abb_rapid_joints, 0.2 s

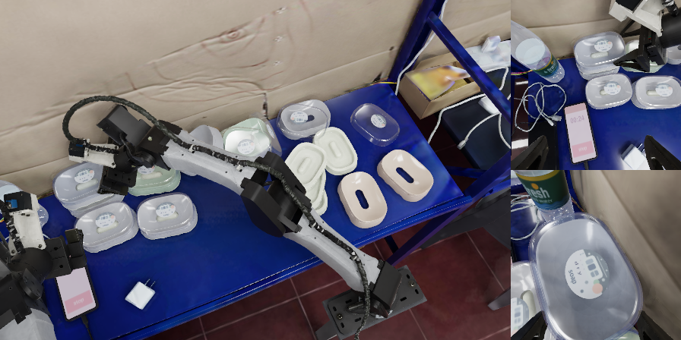R joints 39 149 137 -37 -21 -22, 471 205 98, 26 66 -70, 93 -36 0, 81. L joints 19 64 60 -48 18 22, 297 297 223, 65 -11 -75, -16 -99 0, 91. Camera -41 45 922, 42 -17 -89, -38 -93 0
T_ROB_R: MoveAbsJ [38.8,149.2,137.5,-36.8,-20.9,-21.9], vmax, fine, tool0;
T_ROB_R: g_MoveTo 80.9;
T_ROB_L: MoveAbsJ [19.4,64.0,59.7,-48.0,18.5,22.3], vmax, fine, tool0;
T_ROB_L: g_MoveTo 90.9;

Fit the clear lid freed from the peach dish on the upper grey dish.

T_ROB_R: g_MoveTo 93.2;
T_ROB_L: g_MoveTo 89.9;
